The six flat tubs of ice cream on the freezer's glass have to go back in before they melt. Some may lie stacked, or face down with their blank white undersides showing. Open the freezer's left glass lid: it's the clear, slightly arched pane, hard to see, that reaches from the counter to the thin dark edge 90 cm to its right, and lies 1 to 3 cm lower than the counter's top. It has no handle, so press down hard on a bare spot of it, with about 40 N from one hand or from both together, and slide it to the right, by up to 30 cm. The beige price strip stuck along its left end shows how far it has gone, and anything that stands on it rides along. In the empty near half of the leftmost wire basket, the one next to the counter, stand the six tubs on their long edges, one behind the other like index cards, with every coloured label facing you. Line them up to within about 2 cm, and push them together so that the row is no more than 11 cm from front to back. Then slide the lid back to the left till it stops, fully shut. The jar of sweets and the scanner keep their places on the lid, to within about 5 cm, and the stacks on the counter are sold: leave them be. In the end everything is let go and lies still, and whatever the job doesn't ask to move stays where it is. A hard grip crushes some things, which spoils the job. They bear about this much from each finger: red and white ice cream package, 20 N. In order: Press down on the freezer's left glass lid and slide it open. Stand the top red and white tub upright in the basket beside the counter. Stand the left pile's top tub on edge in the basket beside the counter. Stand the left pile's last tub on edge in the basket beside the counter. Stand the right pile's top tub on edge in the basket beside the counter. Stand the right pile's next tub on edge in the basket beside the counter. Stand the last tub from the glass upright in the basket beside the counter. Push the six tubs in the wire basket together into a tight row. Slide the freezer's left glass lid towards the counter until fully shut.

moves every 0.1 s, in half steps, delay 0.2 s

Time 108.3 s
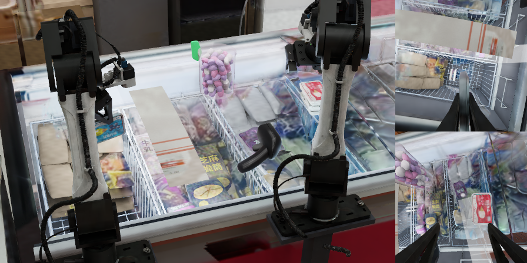C535 R562709611478584550597511524084 L445719561536591522549501413015

R543528486481494489500 L456574506515516521500
R523526479480496495500 L462584506509512519500
R512524471480498499500 L466592506507508516500
R504526464478500501500 L468588504503504514500
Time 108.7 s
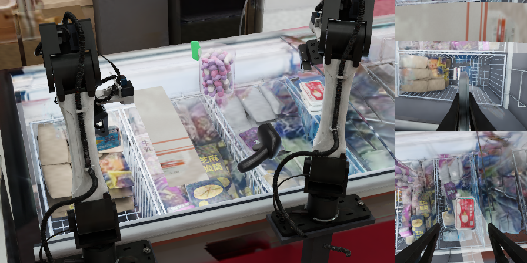C535 R572711617485585551596501526084 L441728561533591524536511407015

R504526464478502501500 L470596500501500512500
R504526464478502501500 L472596502501498510500
R504526464478504503500 L472598500499496510500
R502526466480502503500 L472602498497496510500
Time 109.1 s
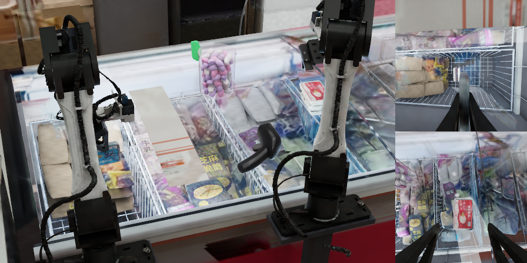C535 R573711617486585551596500528084 L441740561533592523532512406015

R500522470482502503500 L474604497497496510500
R497516474486502501500 L474606495497496510500
R497510482490500501500 L474580493499496510500
R497504490 L474580493498496508500
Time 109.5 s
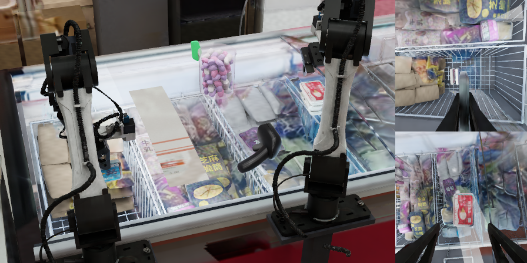C535 R574713614486588546596502527084 L441754561534592520531509405015

R498502496 L474582495498494508500
L474594495498494508500
L476600497498494508500
L474596505499494510500
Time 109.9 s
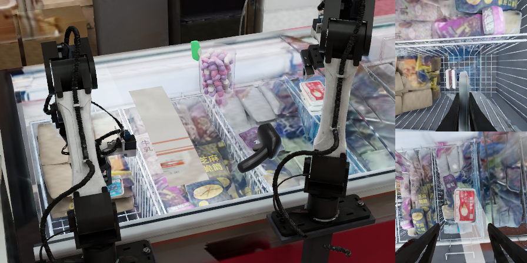C535 R574714612486589542596503526084 L441766560534592517531506405015

L471580512503494510500
L471582516503494510500
L471586514503494510500
L471580510501496510500
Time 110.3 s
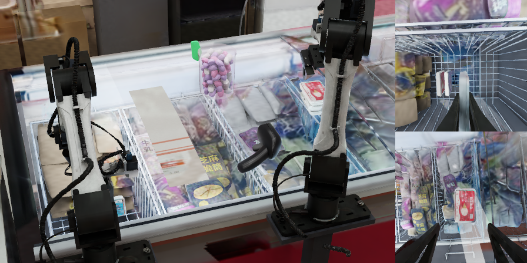C535 R574714612486589542596503526084 L441781558535593514531503405015

L474582503500496508500
L474576501500496508500
L474566503499494510500
L476558497500494508500
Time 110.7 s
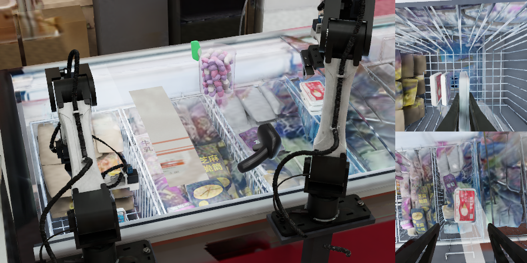C535 R574714612486590542596503526084 L441792560535593514531503405015

L476550495498494508500
L476538497500494508500
L476536497500494508500
L476534495498494508500
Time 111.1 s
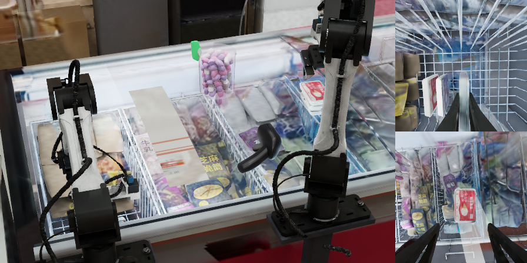C535 R574714612486590542596503526084 L441800560535593514531502405015

L476536495498494508500
L476530493498494508500
L479530489498494508500
L476530491498494508500
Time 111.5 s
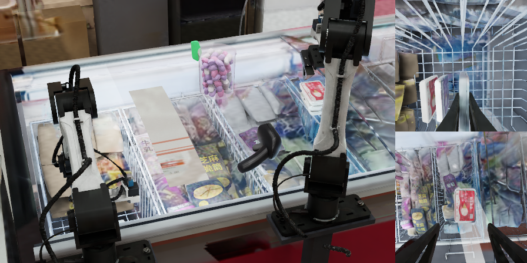C535 R574714612486590542596503526084 L441803561535593514531502405015

L476534493498494508500
L476534491498494508500
L476528491498494508500
L476522491498494508500
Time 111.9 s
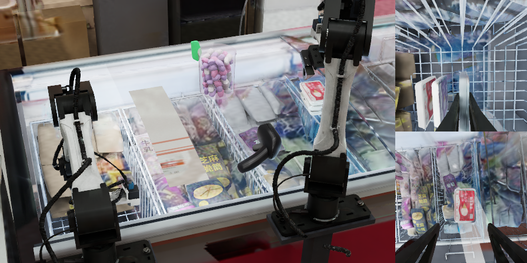C535 R574714612486590542596503526084 L441805560535593513531502405015

L476518491498494508500
L476516491500494508500
L477516489498494508500
L479516489498494508500
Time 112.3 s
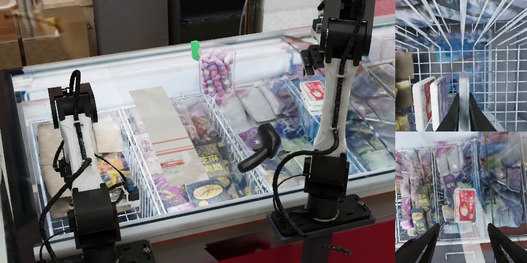C535 R574714612486590542596503526084 L441806561535593513531502405015

L483516487496496508500
L489514487496498506500
L494508492
L498502496
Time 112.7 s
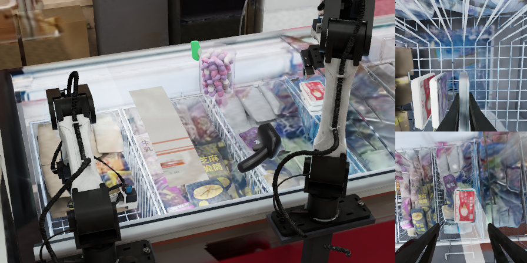C535 R574714612486589542596503526084 L438808560533593514532503405015

hold
hold
hold
hold
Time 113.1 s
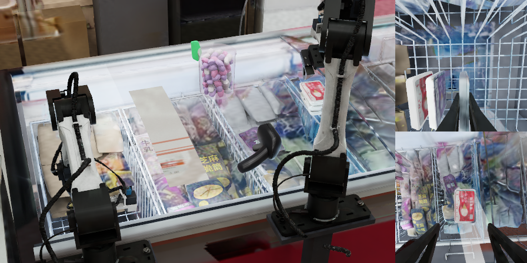C535 R574714612485589543596503527084 L438809559531594513532502405015

R500512502 L500500506
R502524502502502500500 L497502512
R504542500 L495504520
R504560494 L493506524
R503572488 L495504520
R503570488 L497504512
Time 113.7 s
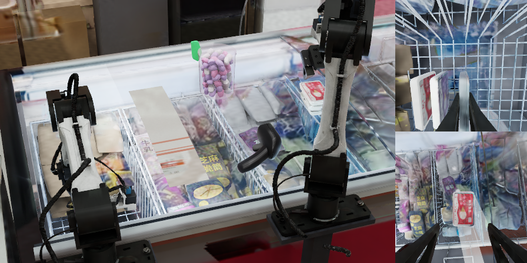C535 R574715614486588545596502526084 L437809561531594514532504405015

R501554490 L500504504494498498500
R500542492 L500504496494498498500
R498538492 L502502492494498498500
R499538490 L502502494494500498500
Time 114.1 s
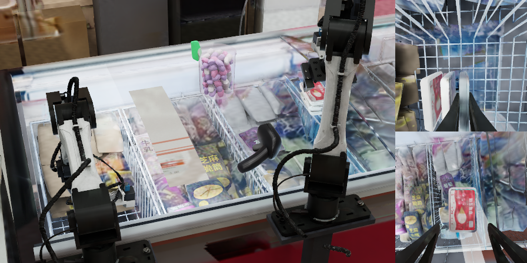C535 R575724614486589544597503526084 L436810565531594516532505405015

R497536486 L502502494494500498500
R497534486 L502502494
R497534486494500502500 L502500494
R497536488494500502500 L502500496
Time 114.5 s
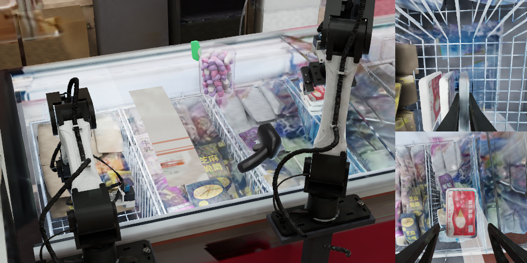C535 R575727614486588545597502526084 L436810565531594515532504405015

R497536486492500502500
R497530484494500502500
R497522484
R495518484
